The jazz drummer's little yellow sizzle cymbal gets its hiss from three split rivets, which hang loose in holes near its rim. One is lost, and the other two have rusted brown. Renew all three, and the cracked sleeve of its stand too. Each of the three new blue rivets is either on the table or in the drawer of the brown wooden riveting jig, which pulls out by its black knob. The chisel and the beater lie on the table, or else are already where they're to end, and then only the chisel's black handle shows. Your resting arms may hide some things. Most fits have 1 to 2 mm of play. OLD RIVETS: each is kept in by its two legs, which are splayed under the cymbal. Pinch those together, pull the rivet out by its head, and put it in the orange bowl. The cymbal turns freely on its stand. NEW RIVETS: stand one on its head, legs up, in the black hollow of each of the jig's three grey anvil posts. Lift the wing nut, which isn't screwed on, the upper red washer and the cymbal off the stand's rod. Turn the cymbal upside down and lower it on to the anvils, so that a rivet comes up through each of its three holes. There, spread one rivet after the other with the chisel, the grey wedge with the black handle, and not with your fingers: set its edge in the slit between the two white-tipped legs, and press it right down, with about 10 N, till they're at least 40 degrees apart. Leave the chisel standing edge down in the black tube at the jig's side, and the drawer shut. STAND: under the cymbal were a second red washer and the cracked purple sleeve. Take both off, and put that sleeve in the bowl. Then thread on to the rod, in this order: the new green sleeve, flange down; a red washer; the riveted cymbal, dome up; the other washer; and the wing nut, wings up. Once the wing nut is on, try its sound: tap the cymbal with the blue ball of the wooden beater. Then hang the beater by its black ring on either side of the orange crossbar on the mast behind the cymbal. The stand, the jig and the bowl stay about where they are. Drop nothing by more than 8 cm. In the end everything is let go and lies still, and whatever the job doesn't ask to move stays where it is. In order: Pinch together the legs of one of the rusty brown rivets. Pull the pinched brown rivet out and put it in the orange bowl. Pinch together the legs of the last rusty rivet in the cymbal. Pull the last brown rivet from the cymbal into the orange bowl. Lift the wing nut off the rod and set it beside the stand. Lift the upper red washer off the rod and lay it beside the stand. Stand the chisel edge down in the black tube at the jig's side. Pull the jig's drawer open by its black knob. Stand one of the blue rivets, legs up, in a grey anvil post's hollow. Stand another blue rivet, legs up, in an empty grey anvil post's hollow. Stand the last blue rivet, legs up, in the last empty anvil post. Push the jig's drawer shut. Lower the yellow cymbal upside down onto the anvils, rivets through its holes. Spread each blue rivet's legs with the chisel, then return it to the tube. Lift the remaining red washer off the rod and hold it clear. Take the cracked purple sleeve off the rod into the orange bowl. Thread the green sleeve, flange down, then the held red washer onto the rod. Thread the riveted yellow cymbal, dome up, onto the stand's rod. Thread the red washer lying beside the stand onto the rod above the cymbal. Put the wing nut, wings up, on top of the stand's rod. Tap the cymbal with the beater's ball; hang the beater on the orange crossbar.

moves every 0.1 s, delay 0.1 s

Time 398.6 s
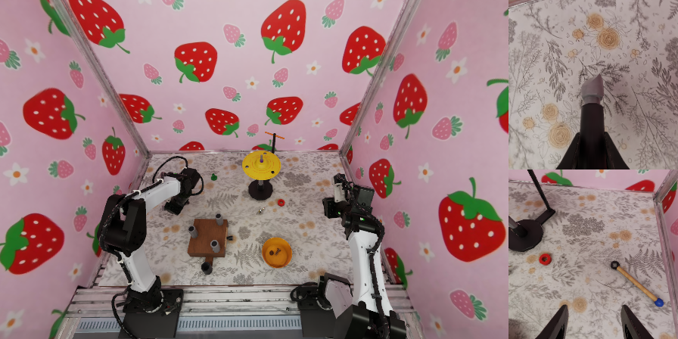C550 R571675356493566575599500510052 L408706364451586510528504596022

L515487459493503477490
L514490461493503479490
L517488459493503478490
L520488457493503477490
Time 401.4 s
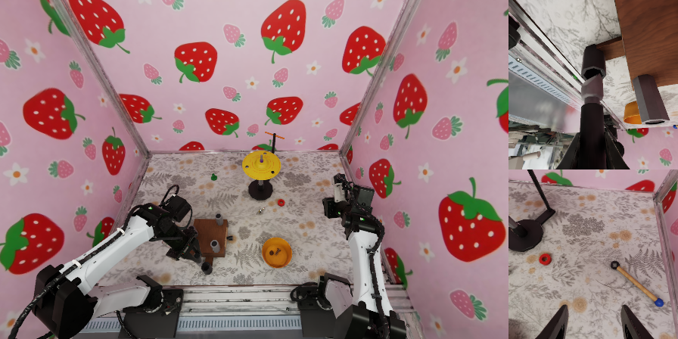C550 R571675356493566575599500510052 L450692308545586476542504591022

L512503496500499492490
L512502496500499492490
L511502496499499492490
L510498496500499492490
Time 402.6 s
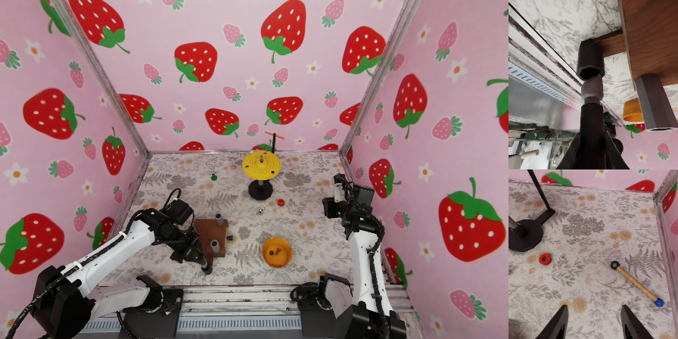C550 R571675356493566575599500510052 L453694307550583476541501591022

hold
hold
hold
hold
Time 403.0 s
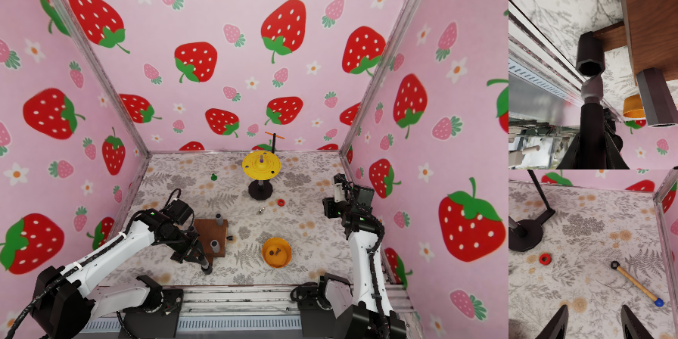C550 R571675356493566575599500510052 L454694306552582476541501591022

hold
L498504500
L498507499
L497508499500499500490
L498505501
L499501503
L500499504
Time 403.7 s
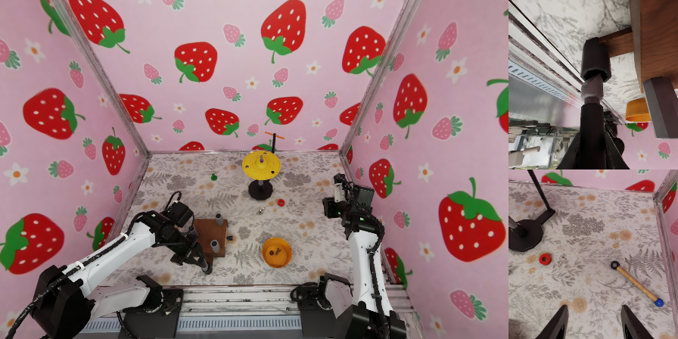C550 R571675356493566575599500510052 L453696305552582475541502591022

L500499503
L500499502
L500499502
hold
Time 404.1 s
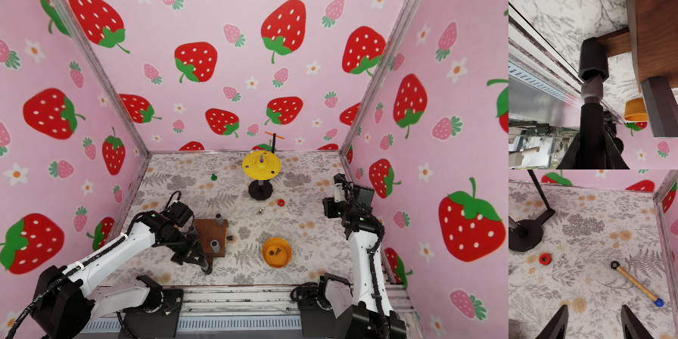C550 R571675356493566575599500510052 L453696306552582475541501591022

hold
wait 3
L500501500
L501503500501501499490
L501504500
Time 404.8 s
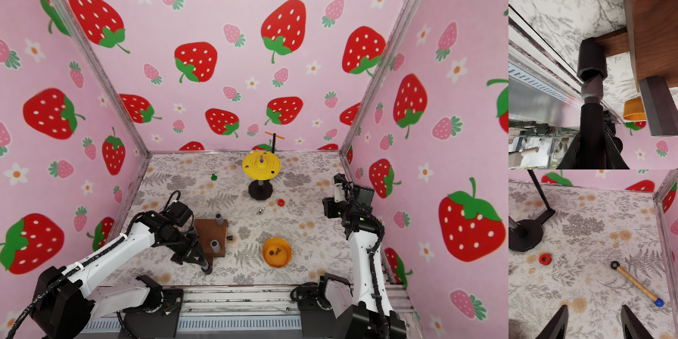C550 R571675356493566575599500510052 L453696306553582476541501591022

L501505499
L501505499
L501505498500501500490
L501504498
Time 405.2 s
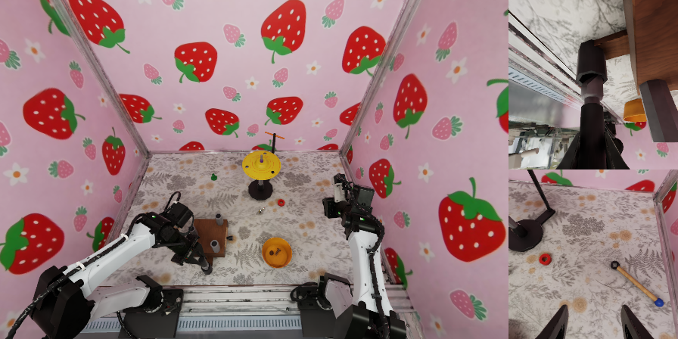C550 R571675356493566575599500510052 L453697306553582476541500591022

L501502498
L501502498
L501502498
L501502499
L500502499
L500502499
L500502499
L500502499
L500502499
L500502499
L500502499
L500502499
L498503497499508500490
L497503495500515500490
L497503496500519500490
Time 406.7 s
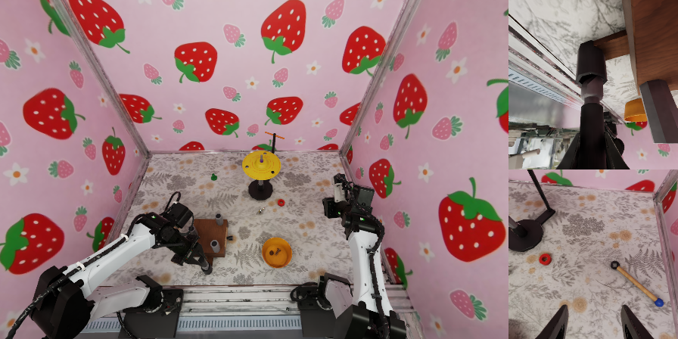C550 R571675356493566575599500510052 L453698306552582475545498589022

L498502497500520501490
L498503497500520500490
L498503497500520500490
L499501499501518500490
